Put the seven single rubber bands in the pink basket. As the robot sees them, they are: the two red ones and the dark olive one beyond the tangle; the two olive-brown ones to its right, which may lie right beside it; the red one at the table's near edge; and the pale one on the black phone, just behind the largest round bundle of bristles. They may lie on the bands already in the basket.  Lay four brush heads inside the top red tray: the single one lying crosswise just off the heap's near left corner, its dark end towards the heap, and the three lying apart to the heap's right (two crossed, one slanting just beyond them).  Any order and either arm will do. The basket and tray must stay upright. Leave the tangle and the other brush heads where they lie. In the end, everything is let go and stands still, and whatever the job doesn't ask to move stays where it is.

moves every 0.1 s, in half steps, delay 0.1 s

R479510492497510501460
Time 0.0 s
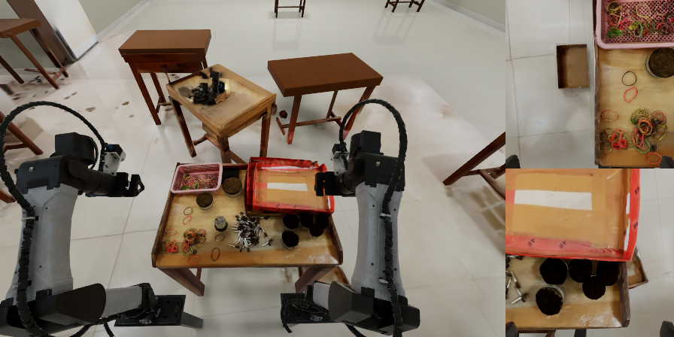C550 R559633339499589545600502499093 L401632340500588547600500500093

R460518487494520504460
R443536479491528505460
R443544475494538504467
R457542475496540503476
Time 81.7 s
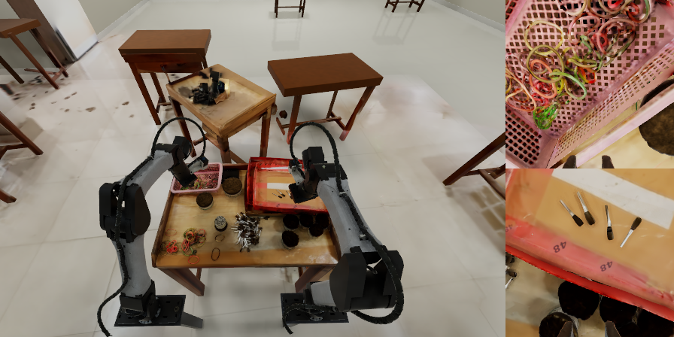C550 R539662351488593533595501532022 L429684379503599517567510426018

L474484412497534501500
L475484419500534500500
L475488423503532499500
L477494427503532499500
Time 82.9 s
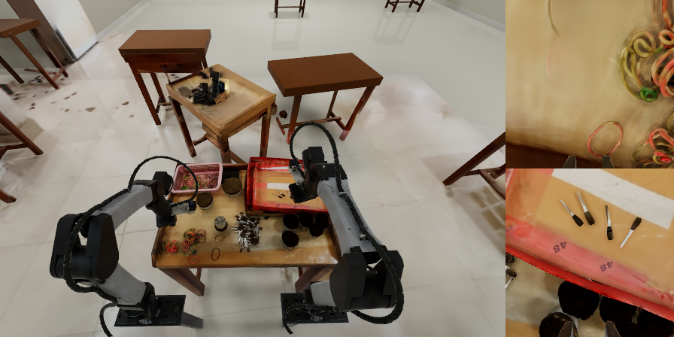C550 R539662351488593533595501532022 L417695340501600501531501405018

L489500477502522501500
L489496481502520501500
L490494484502520501500
L490494484502520501500
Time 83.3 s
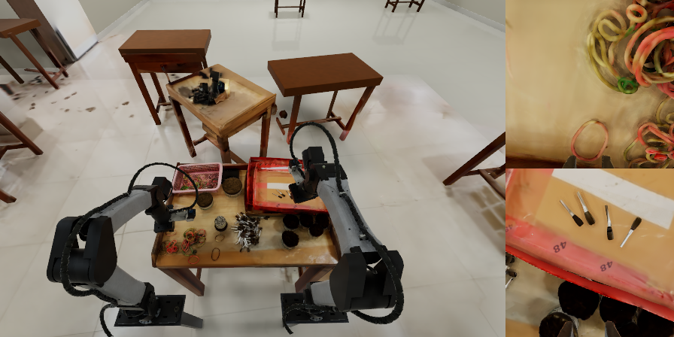C550 R539662351488593533595501532022 L416698336501600499521499402018

L491496482502518501500
L494492486502514501500
L493492488502514501500
L493494488502514501500
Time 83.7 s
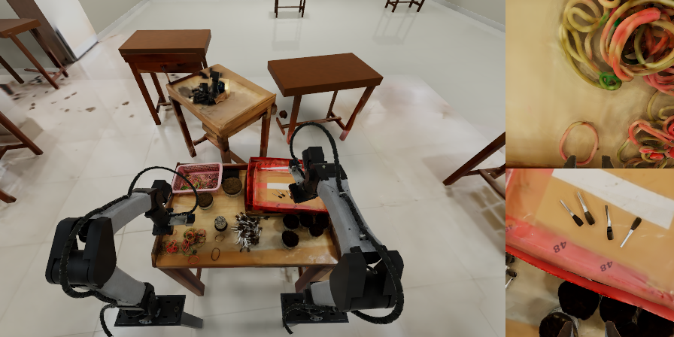C550 R539662351488593533595501532022 L415700334500600498514498401018

L494494488500512500500
L495490491500510500500
L495486496503506499500
L495486496
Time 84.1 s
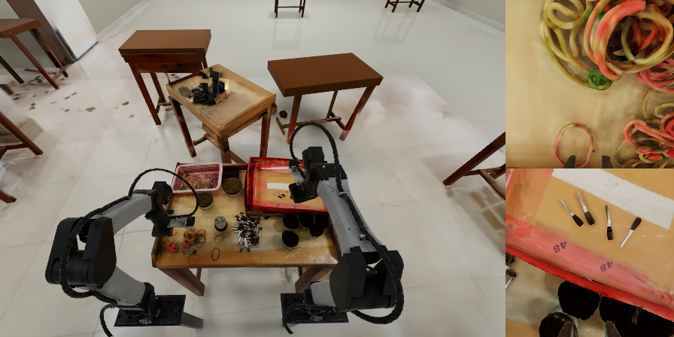C550 R539662351488593533595501532022 L415701333499600497510497401018

L495486496
L495486496
L498488495
L501492494
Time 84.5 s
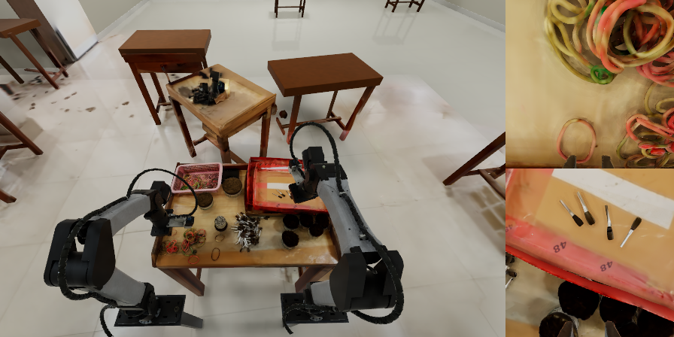C550 R539662351488593533595501532022 L414700333499600499508499400018

L502496492
L501498494
hold
hold
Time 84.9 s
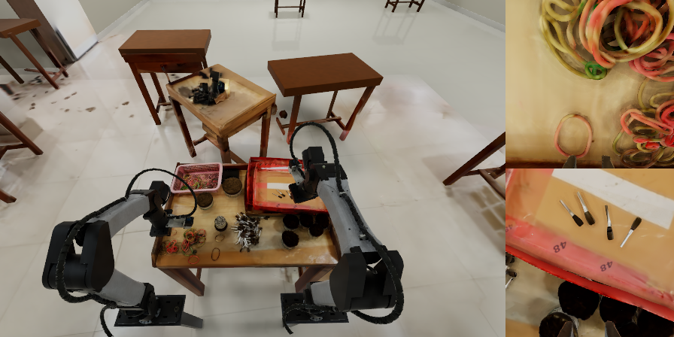C550 R539662351488593533595501532022 L414699332499600498508498400018

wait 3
L504508502
L506516501501498498500
L506524501
L506528505
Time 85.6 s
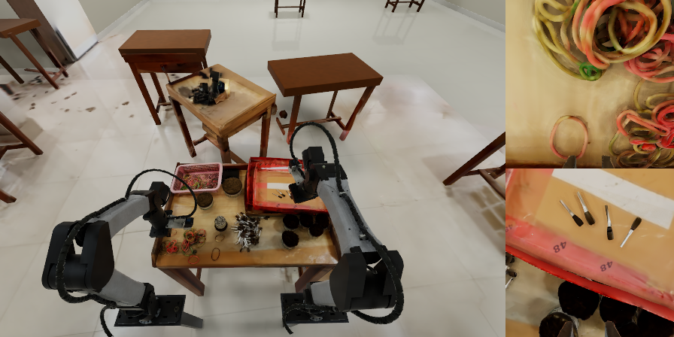C550 R539662351488593533595501532022 L414700331499600497508498400018

L505528509
L505528509
L503528508
L504528506
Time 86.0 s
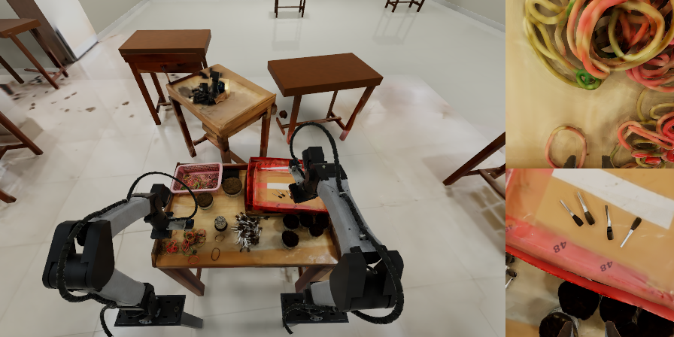C550 R539662351488593533595501532022 L414702331499600499508499400018

L504526506
L505526504
L505520504
L505516504
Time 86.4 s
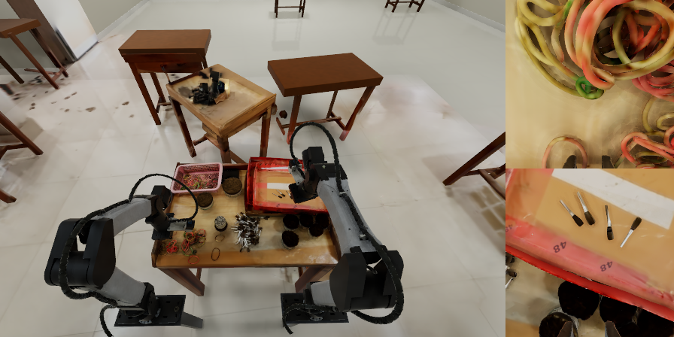C550 R539662351488593533595501532022 L414704331499600499508499400018

L504514506
L503514504
L503514504498498499495
L504512502498498499495
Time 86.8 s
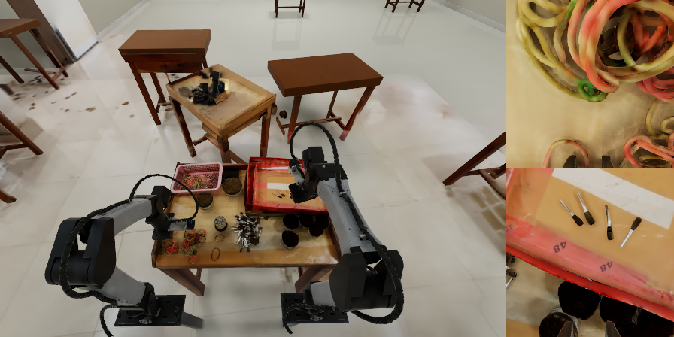C550 R539662351488593533595501532022 L414705332499600499508499400017

L502512501497498501493
L503512499497498501494
L501512498497498501495
L502512496497498501495
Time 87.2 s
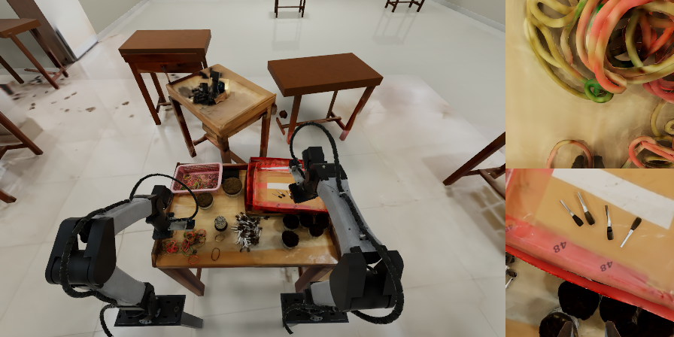C550 R539662351488593533595501532022 L414705332499600500509500400007

L502512496496498500495
L500512496
L500512496
L502512496
L500494496497500501506
L499476497
L499454497
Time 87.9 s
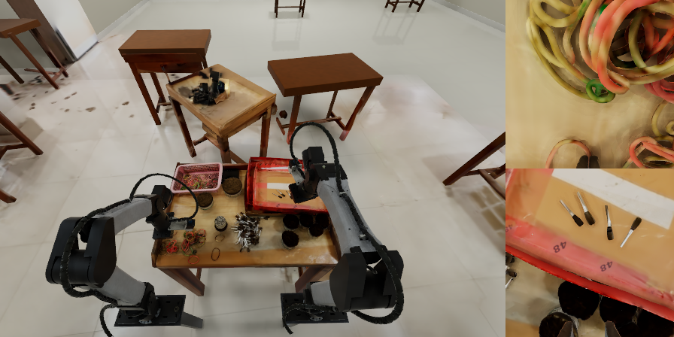C550 R539662351488593533595501532022 L414705332499600499509499400003

L498430499
L500436504
L499452502
L500472496
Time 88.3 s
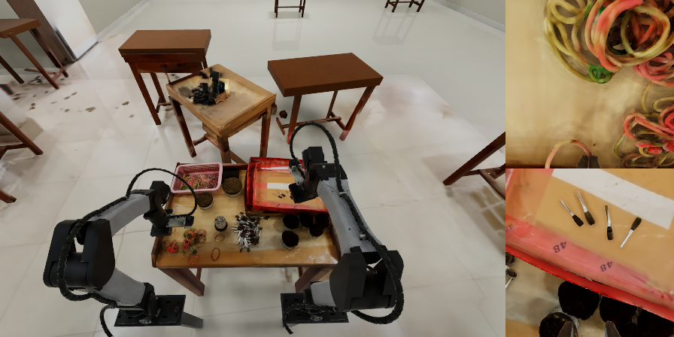C550 R539662351488593533595501532022 L414699333499600498509498400003

L499480497
L499480502
L500480504
L499482506
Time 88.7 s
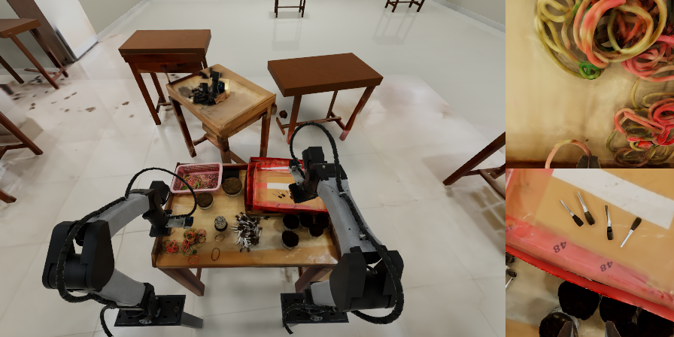C550 R539662351488593533595501532022 L414698331499600496509496401003

L498484508
L500492504
hold
hold
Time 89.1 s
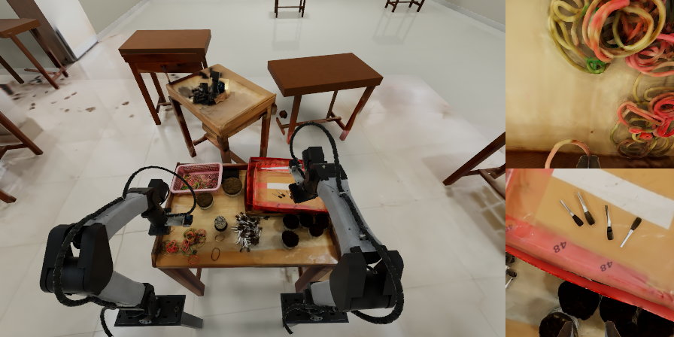C550 R539662351488593533595501532022 L414696332499600498509498400003

hold
L502488519503492499500
L505474536504482497500
L507460559506474496500
L511462570504468495500
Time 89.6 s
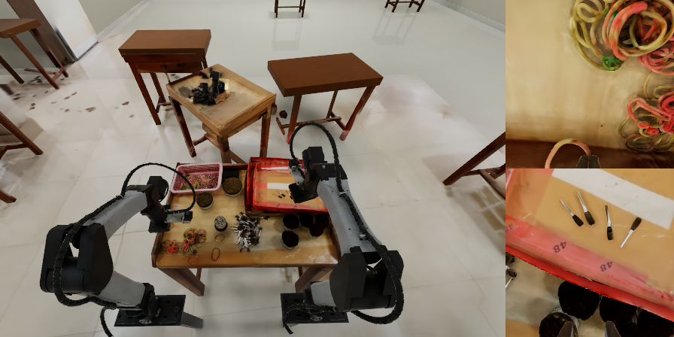C550 R539662351488593533595501532022 L414692336500600502514502401003

L512478554499472493500
L514484553497472492500
L515484556497472492500
L516480568499470493500
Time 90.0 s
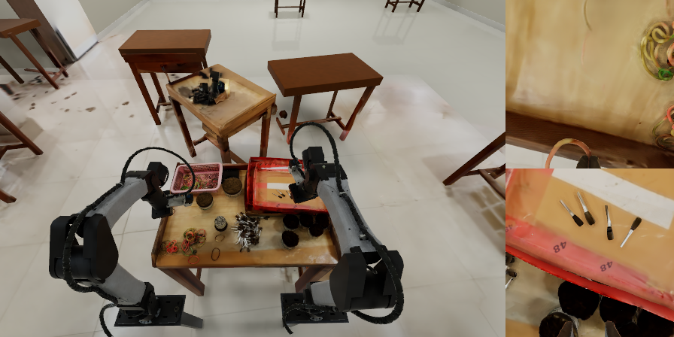C550 R539662351488593533595501532022 L415685348501600507528506404003

L517482575499470493500
L519486576499470493500
L517492575499470493500
L517498575499468493500
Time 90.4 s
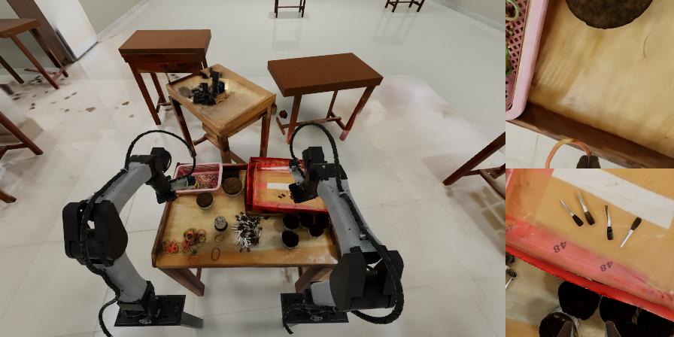C550 R539662351488593533595501532022 L417680361502599511541509409003

L516502577499468493500
L517506579499470493500
L516516581499470493500
L516526581499470493500
